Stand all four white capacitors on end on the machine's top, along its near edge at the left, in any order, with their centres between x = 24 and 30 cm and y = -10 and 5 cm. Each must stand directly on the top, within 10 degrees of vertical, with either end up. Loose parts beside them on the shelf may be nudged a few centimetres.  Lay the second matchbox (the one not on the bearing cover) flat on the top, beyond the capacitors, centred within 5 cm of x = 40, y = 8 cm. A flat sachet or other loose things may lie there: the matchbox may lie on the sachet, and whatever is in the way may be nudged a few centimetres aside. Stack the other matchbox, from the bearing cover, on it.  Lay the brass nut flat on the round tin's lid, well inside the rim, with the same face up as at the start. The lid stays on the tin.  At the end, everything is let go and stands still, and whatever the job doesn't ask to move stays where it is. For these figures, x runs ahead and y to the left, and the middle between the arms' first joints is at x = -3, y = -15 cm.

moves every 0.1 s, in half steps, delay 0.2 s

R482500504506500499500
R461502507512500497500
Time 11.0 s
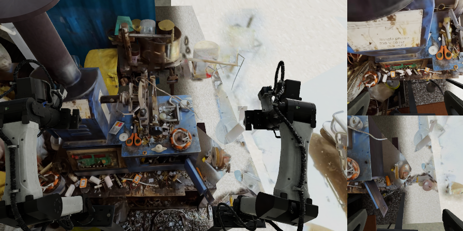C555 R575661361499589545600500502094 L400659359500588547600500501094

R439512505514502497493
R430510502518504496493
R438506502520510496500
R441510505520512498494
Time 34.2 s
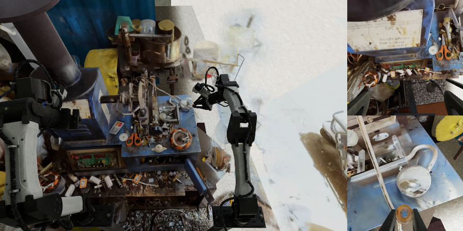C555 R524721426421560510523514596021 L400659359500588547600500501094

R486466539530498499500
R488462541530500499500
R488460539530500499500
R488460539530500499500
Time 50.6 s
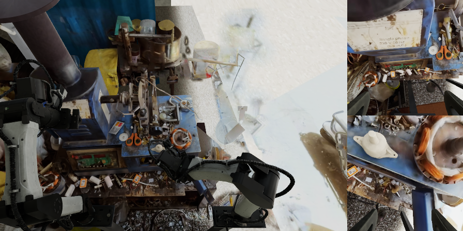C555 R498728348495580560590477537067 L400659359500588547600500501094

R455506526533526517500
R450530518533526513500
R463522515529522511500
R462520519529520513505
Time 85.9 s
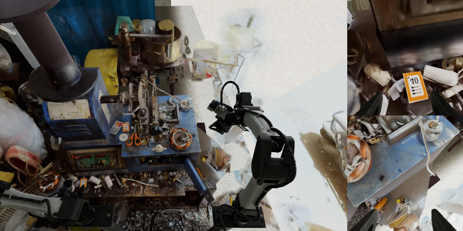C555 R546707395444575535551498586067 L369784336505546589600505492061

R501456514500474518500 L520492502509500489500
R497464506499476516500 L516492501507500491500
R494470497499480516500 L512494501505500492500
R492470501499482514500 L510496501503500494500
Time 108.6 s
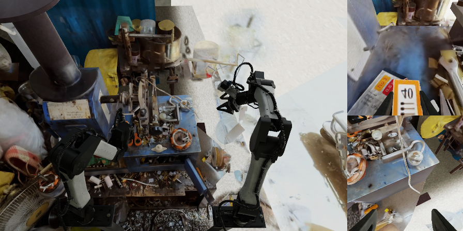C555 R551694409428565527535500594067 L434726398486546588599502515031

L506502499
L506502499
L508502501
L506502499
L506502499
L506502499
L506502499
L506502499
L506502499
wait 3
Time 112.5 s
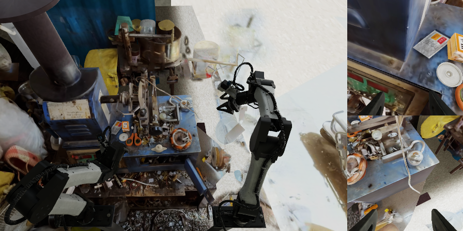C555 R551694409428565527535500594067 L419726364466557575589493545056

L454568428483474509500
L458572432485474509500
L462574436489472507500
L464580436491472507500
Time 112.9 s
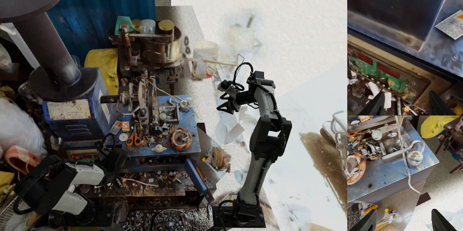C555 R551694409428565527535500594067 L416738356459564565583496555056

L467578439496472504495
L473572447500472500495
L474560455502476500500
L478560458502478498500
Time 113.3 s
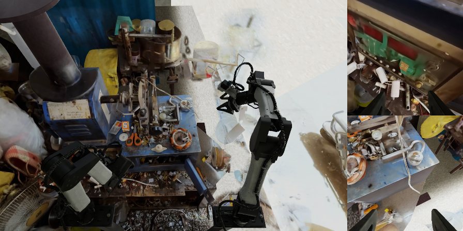C555 R551694409428565527535500594067 L414751349454569556578501563052

L483564462502478496500
L487568461498480496500
L489572465501480494500
L491574469501480494500
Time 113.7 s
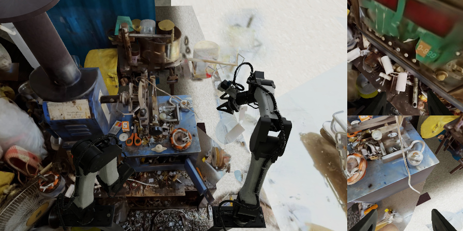C555 R551694409428565527535500594067 L412762343449571549572503570052

L487564471500484496500
L487560471500484496500
L488554475500486496500
L485552471498488498500
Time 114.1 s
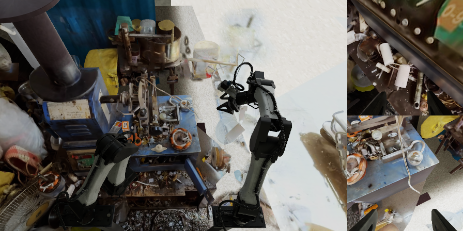C555 R551694409428565527535500594067 L413776342450573546565497576052

L484532473498492502500
L482524474498494502495
L482520474498494504495
L480524472495494506500
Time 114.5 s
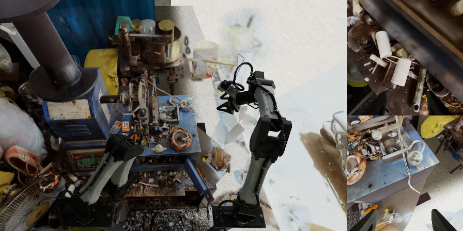C555 R551694409428565527535500594067 L414782341452575545562494578050

L477522470495494508500
L477516470495496508500
L475514470493496507500
L475512470493496509500
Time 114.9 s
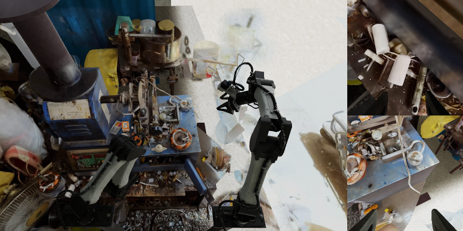C555 R551694409428565527535500594067 L414786341452576545561491579047

L477514470493496509500
L475512470493496509500
L473506467493496511500
L473500469493498511500
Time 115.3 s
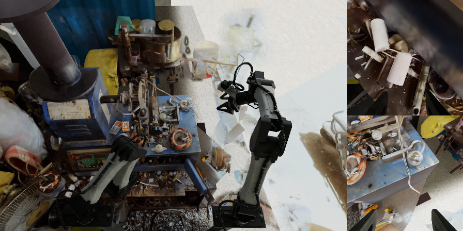C555 R551694409428565527535500594067 L414789341453576545560490580047

L475496470493498511500
L473496469491498511500
L473496469491498513500
L473496467491500513500
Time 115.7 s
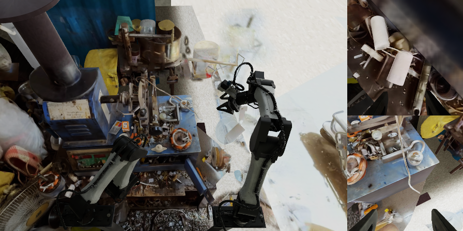C555 R551694409428565527535500594067 L414789341453576545559489580047

L473496469491500513500
L473496467491498513500
L473496467491498513500
L471496467491500513500
L471494467491500513500
L471494467491500513500
L471496467489500515500
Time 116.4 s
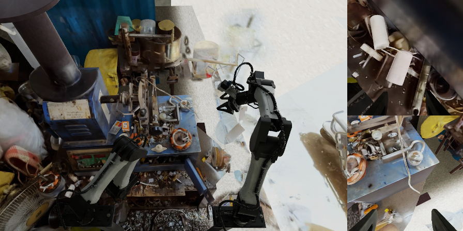C555 R551694409428565527535500594067 L414789341453576545558488580047

L469496465489500515500
L469496465489500515500
L469496465489500515500
L469496465489500515500
L469494465489500515500
L471494467489500515500
L473494469491500513500
L472494471491498513500
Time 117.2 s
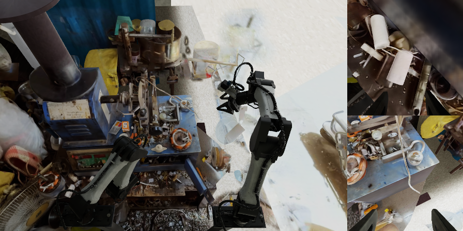C555 R551694409428565527535500594067 L414789340453576544559490580047

L472494473493498511500
L472494473493498511500
L474494476493500511500
L474492476493500511500
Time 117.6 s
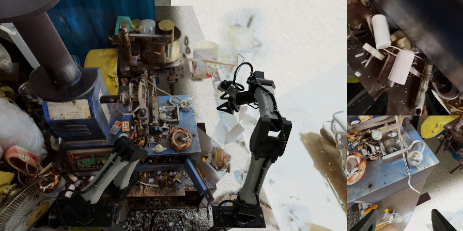C555 R551694409428565527535500594067 L414790340453576544559490580047

L476492478493500511500
L476492478493500511500
L476492478493500511500
L476492478493500511500
L476492478493500511500
L476492478493500511500
L480492480495500510500
L487494489497500508500
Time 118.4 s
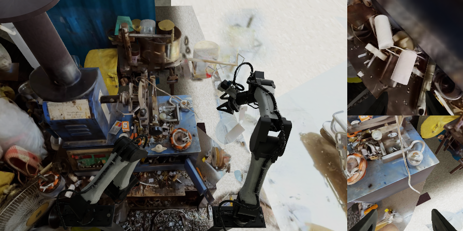C555 R551694409428565527535500594067 L413789338451576542559493580047

L490496495
L490496497
L492496497
L492496497
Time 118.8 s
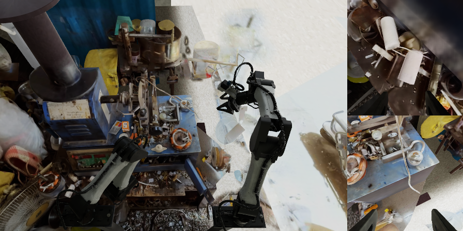C555 R551694409428565527535500594067 L412789337450576541559495580047

L492496497
L492496499
L492496499
L492496499
L492496499
L492496499
L492496497
L494498497
L496498498
hold
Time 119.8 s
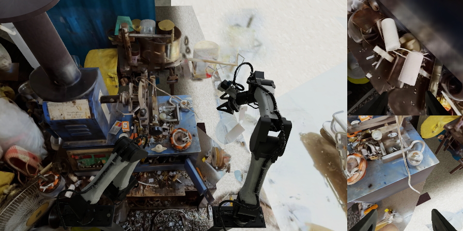C555 R551694409428565527535500594067 L411789337449575542559496580047

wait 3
L497506506502500498500
L493512511502502496500
L490522519503504492500
L493528532505508488500
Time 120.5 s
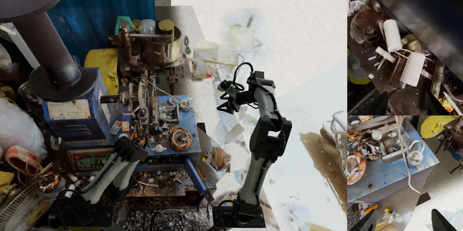C555 R551694409428565527535500594067 L410789336448575541559497580047

L500532540507510485500
L510532545508514481500
L522526546510514479500
L530526551510514479500
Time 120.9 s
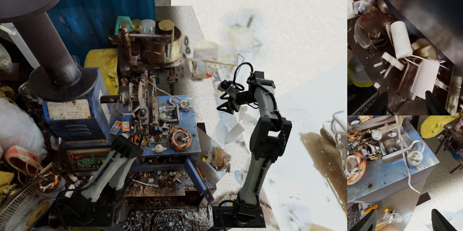C555 R551694409428565527535500594067 L404793336447575540559498581047

L532530545506516476500
L530534543504514476500
L531532537502512478500
L531536533500514478500
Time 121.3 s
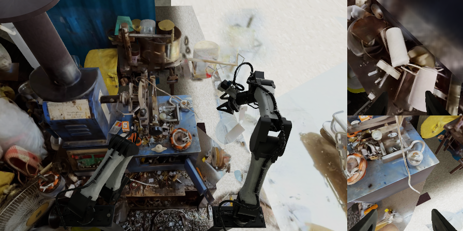C555 R551694409428565527535500594067 L403793340449573545561493579047

L531540531498514478500
L532540529498514478500
L532538521494512479500
L531536509490512481500
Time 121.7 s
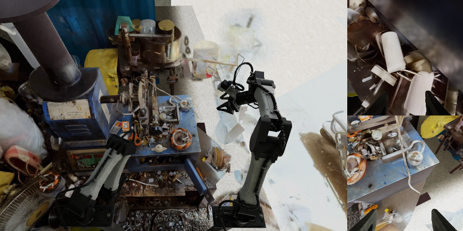C555 R551694409428565527535500594067 L402794342450573547561491579047

L528530506491512483500
L519520508495508488500
L519514516499506490500
L518510520503504490500
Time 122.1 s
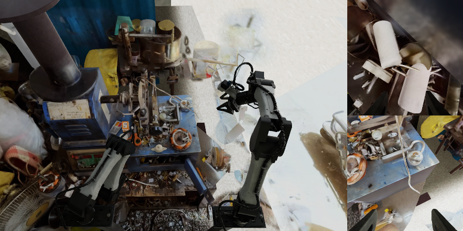C555 R551694409428565527535500594067 L404798341455577545563492577047

L518508522503504490500
L520508522503504490500
L520508524503504490500
L520508524503504488500
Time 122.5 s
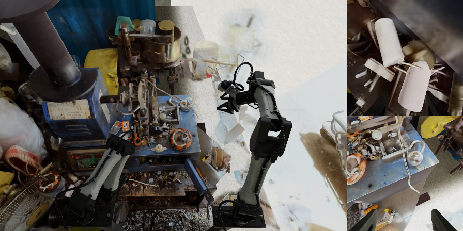C555 R551694409428565527535500594067 L404798340455577545563492577047

L520508526505504488500
L520508526505504488500
L520506528507504489500
L520506528507504489500
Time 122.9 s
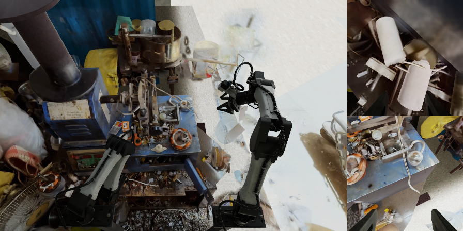C555 R551694409428565527535500594067 L404798340455578544563493577047

L520506528507504489500
L520506526505504490500
L520506526505504490500
L518506524505504490500
L516504522505504490500
L516504522505504492500
L514504521505504492500
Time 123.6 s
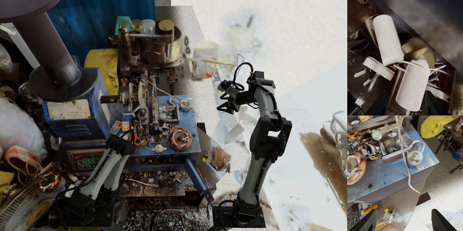C555 R551694409428565527535500594067 L404799340456579544564493577047

L514502521507502493500
L514502521507502493500
L514502521507502493500
L514502521507502493500
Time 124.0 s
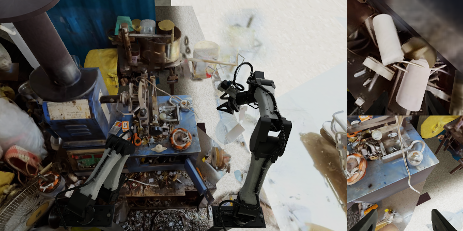C555 R551694409428565527535500594067 L404799340457579544564493576047

L514502521507502493500
L514502521507502493500
L514502521507502493500
L514502521507502493500
L511500517505502494500
L507500513
L505498510
L505498510
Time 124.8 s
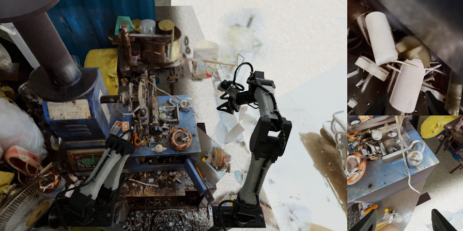C555 R551694409428565527535500594067 L405799341458579545564491576047

L505498510
L505498510
L505498510
L505498509
L503496508
L503496508
L503496508
L503496508
L503496508
L503496508
L503496506
L503498506
L503498506
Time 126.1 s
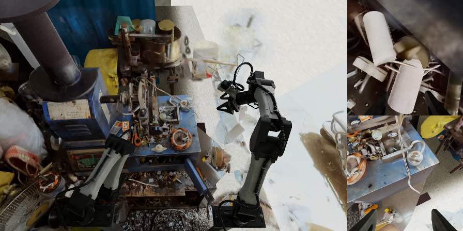C555 R551694409428565527535500594067 L405799342459579545565490576047

L504498504
L504498504
L504498504502500498494
L504498504502500498494
L504498504502500498488
L502498504502500500488
L502498504502500500488
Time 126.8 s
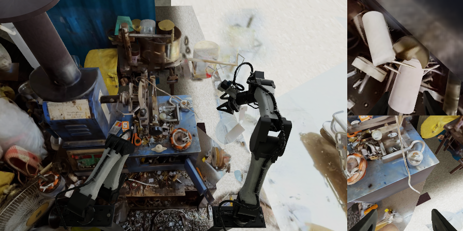C555 R551694409428565527535500594067 L406799342459579545565490576038

L502498504502500500488
L502498504502500500494
L502498504502500500494
L502498504502500500494
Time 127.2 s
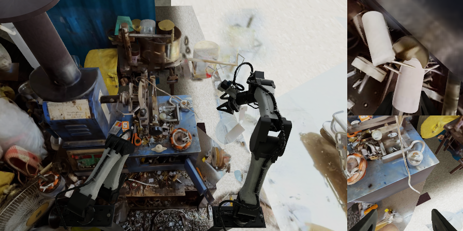C555 R551694409428565527535500594067 L406799342459579545565490576032

L502498504502500500504
L502498504
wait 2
L503492494502494500490
L503484486502490502490
L506484478500486500490
L503484470496486502490
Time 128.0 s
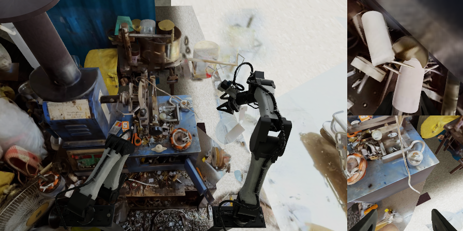C555 R551694409428565527535500594067 L407799343460579546564488576032

L491488461493484505490
L484486452489484507490
L485482448489482509490
L484478454491484509490
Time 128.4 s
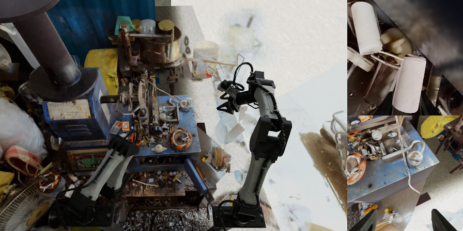C555 R551694409428565527535500594067 L411798343462580547560483578032

L482480458491484511490
L474486459491488511490
L469490461489490513490
L469490463491494513490
